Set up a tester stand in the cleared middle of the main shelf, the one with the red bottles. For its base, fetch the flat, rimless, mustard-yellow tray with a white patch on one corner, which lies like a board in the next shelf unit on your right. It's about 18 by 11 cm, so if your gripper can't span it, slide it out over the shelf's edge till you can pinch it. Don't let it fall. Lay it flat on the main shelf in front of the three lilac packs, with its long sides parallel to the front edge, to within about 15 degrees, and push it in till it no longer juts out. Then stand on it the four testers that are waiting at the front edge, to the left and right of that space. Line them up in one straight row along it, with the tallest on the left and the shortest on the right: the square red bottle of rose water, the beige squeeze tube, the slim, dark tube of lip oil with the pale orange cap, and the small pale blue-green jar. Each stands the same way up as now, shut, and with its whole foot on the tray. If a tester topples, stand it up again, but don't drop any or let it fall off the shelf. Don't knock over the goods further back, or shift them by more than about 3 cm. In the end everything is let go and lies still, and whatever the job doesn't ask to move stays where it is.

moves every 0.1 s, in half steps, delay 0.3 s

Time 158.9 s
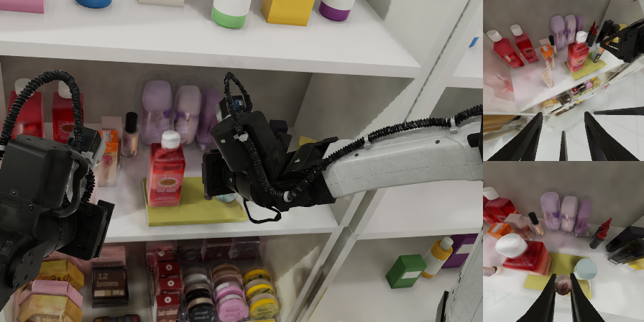C541 R517642410470555578593499537020 L474632365518559579597501477059

R484516542504494503490
R485510532505496505490
R494512511502496500490
R500520500501496496490
R501518494499496496490
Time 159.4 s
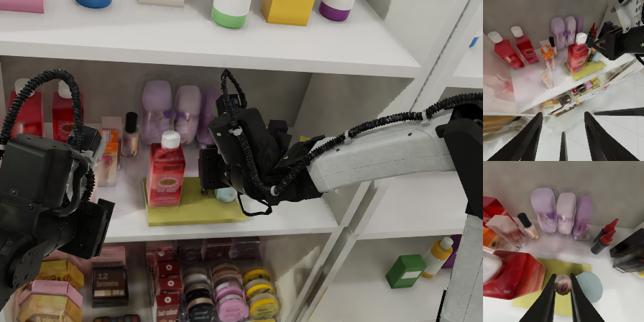C541 R516647419470555578594500535020 L474632366518558579597501477059

R503514495499496496490
R503512495499496496490
R503512495499496496490
R503512495499496496490
R503512495499496496490
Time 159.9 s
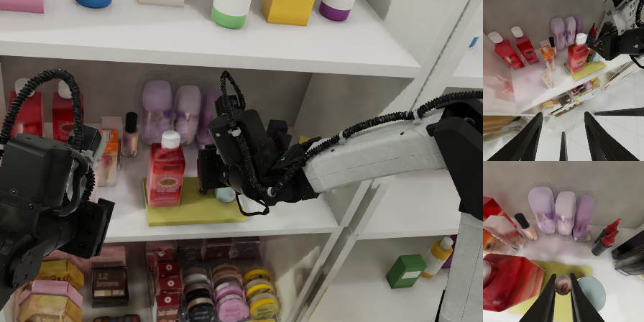C541 R516649419470554578594500535020 L474632366518558579597501477059

R503510495
R503510496
R505510497
R505510497
R505508497
R502504498
hold
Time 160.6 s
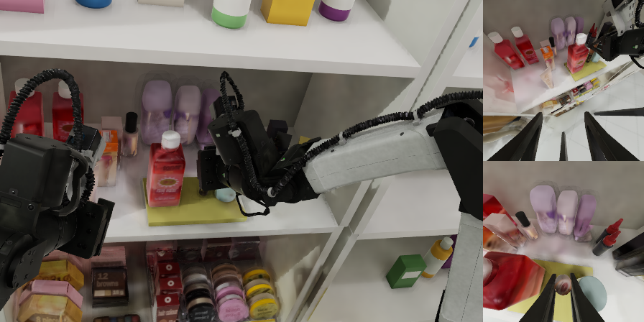C541 R516649419470555578593499537020 L474632366518558579597501477059

hold
R500500500500500500514
R500500500500500500510
R500500500500500500509
hold
hold
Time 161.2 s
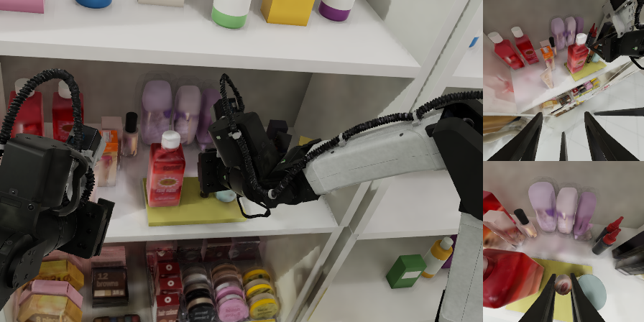C541 R516650419470555578593499537030 L474632366518558579597501477059

hold
R502482498
R503464495
R513440478 L502502511500504502478
R522418464498502498500 L502504521500510502478
R538416424500498498531 L506504550502526500487
R550430392498496498531 L511508576500542502500
R585462382493482493517 L526502595506562501500
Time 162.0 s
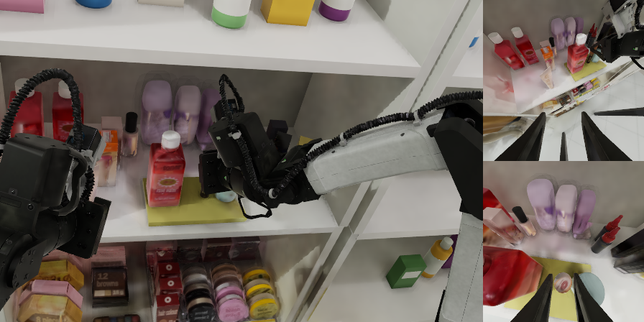C541 R518648418471557577593497537030 L473632366519558579597501476039

R615490394489472485500 L540488604516580501500
R635498415485468485500 L528488595518572500500
R632492422485464485500 L510496584513556498500
R620488430488466489500 L494506562506534499500
R614490431490468490500 L485520546496516499500
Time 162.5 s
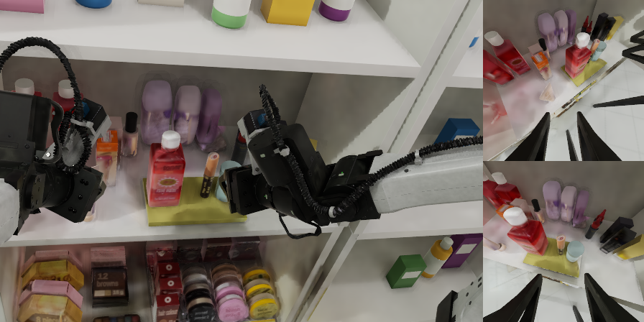C541 R533640398463560571587497549059 L472635385538562569588500452039

R585482454496480497500 L492520521494508499500
R558470477503492505500 L501516506495506497500
R529480487 L509514496495506497500
R516494491 L509514496495506497500
R510502490 L507514495493504496500
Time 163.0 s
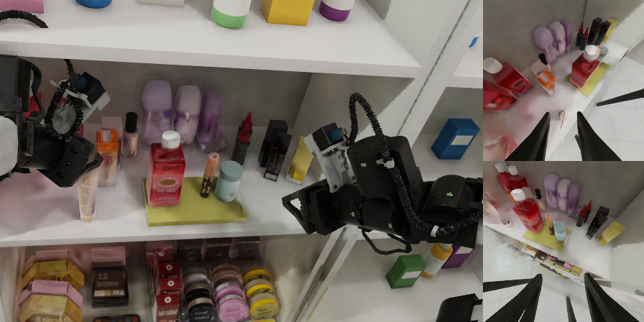C541 R552633390452558566581499559059 L469635395544560566582503443039

R510504490 L507514495493504495500
R510504490 L507514495493502496500
R510502490 L505514497493502496500
R508500491 L503510495
R505498495 L503508495
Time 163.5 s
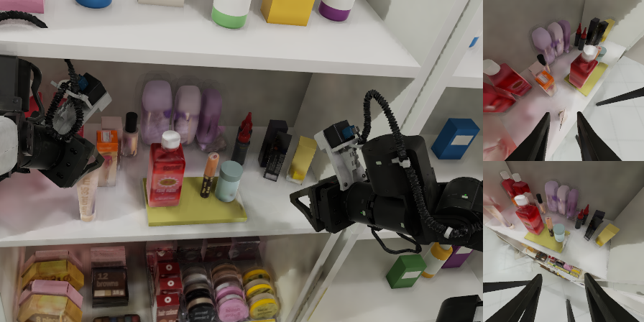C541 R553633390452558566580499560059 L469636395546560565581502441039

L501508496
L501508496
L501504496
L501502496
hold
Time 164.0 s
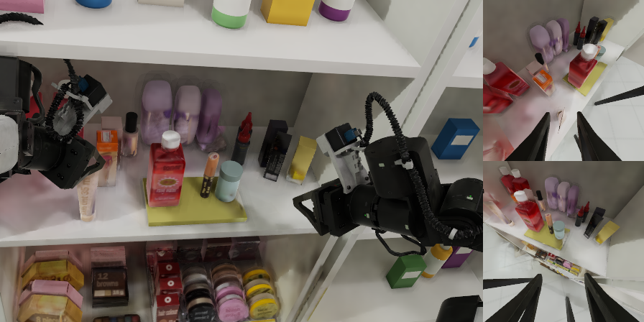C541 R554633389452560564580499560059 L470637395547561564581501441038

hold
hold
hold
hold
L497510504
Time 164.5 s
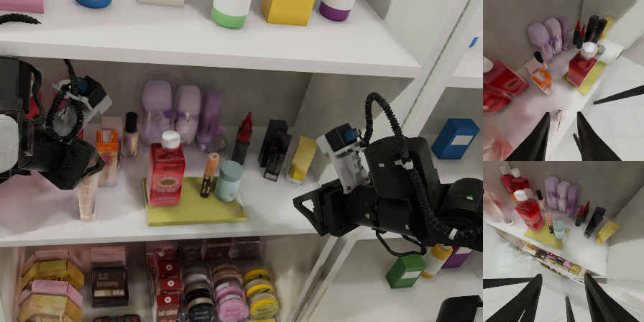C541 R554633389452560564580499560059 L470637394547561564581500441038

L496520507
L496532509
L496542509
L496538507506500501500
L497540504508500502500
L498534500506500501500
L500522500
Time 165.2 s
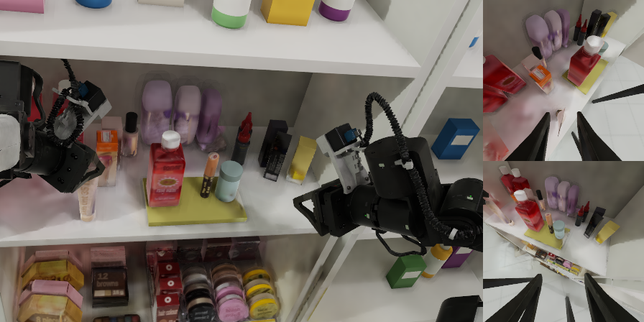C541 R554633389452560564580499560059 L469641396547563562581498441038

L500512500506500501500
L500512498
L500514498
L501514496
L501512496
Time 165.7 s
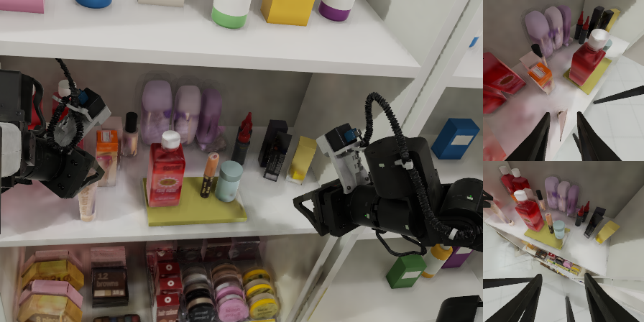C541 R554633389452560564580499560059 L469643396547562563581499441038

L500506498
hold
hold
hold
hold
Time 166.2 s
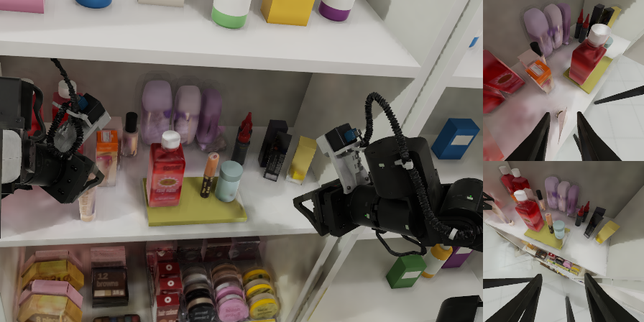C541 R554633389452560564580499560059 L469645396547561564581500441038

hold
L500502498500500500462
L500502498500500500462
L500502498500500500483
L500500498
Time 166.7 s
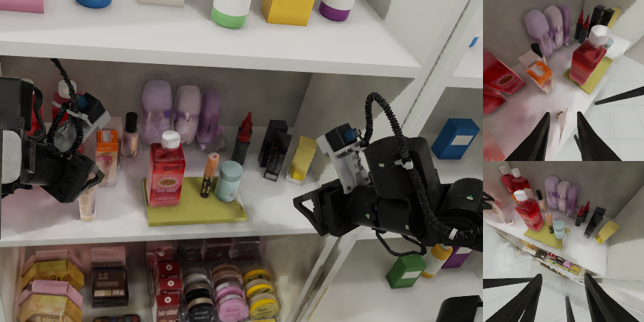C541 R554633389452560564580499560059 L469645396547561564581500441017

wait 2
L501486496
L503470495
L518458493498492500497
L531446490498482500497
L537446497502462502497
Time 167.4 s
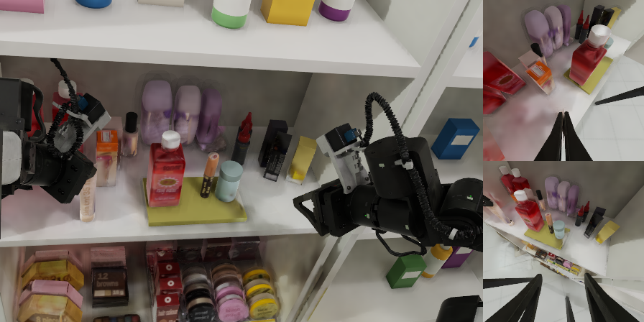C541 R554633389452560564580499560059 L469645396547561564581500441004

L536456501502444502497
L522476504498428502497
L505482513500418500497
L497474524506410501497
L495464527514408503497
